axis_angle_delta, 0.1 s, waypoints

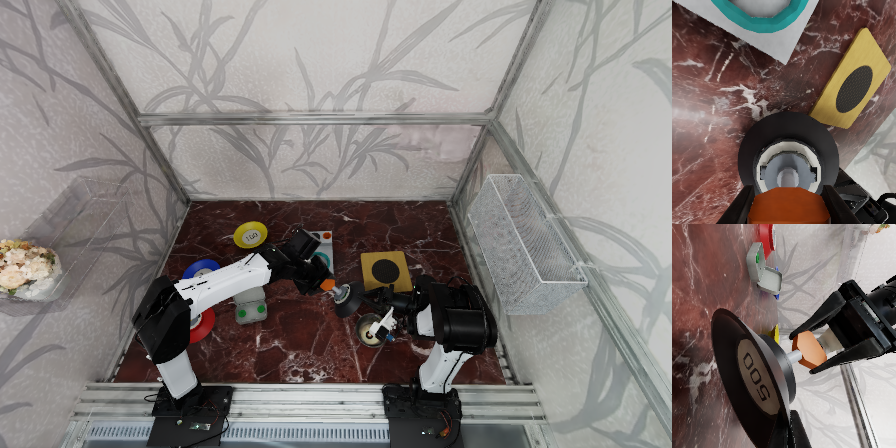R 261 -155 103, 25 97 -7, 4 7 100, 3. L 294 -48 125, 15 -53 -84, 52 -68 52, 43. Camera -107 -85 905, 63 1 -78, 1 -100 -1

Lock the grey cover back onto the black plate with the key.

right position: 0.0 0.0 0.0; rotation: 0.05 0.43 0.90 0.5; gripper: 0.0
left position: 0.0 -0.2 -0.1; rotation: -0.38 -0.93 -0.06 0.3; gripper: 0.0
